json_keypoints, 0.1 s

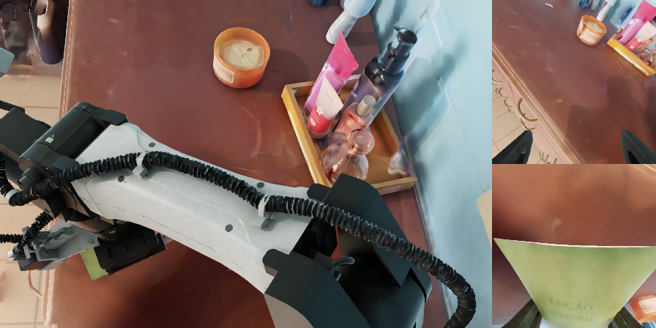R 257 33 79, 19 -21 -96, 93 36 11, 58. L 397 163 94, 48 -74 -48, -64 -67 38, 85. Camera 7 6 699, 48 -17 -86, -8 -99 15
{"right": {"points": [234.3, 58.0, 194.0, 221.2, 19.0, 74.6, 293.6, 47.4, 83.1]}, "left": {"points": [339.9, 251.5, 151.7, 363.5, 128.3, 114.1, 430.9, 198.1, 74.1]}}

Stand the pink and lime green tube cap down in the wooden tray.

{"right": {"points": [243.5, 11.0, 232.9, 238.9, -8.6, 110.0, 303.3, 3.1, 123.9]}, "left": {"points": [339.9, 251.4, 151.8, 363.2, 128.0, 114.4, 431.0, 197.9, 74.3]}}
